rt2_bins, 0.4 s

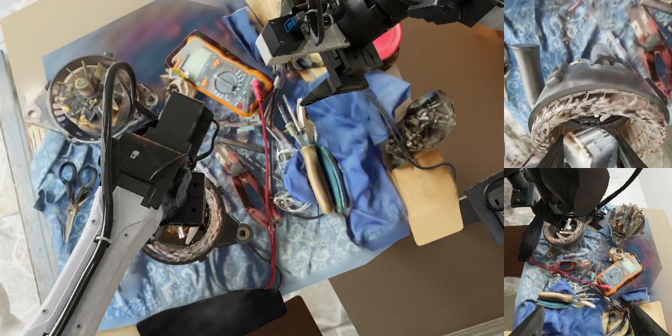R 278 -90 278, 4 69 -73, 100 -7 -1, 76. L 226 121 117, -3 4 -100, -49 -87 -2, 43. Camera 85 69 1036, 15 -8 -99, -47 -88 0

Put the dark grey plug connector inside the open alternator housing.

0 128 128 128 128 128 128 43 126 129 114 129 130 125 182
